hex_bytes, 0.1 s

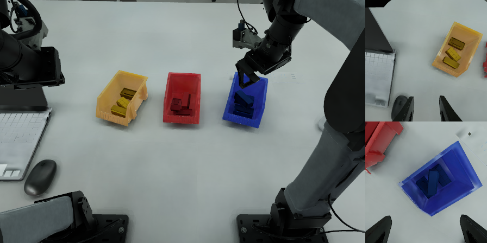R 201 402 439, -10 99 13, 80 0 60, 91. L -290 327 348, -7 87 49, 99 1 14, 36. Camera 567, 0 81 58, 100 0 0

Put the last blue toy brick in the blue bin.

done
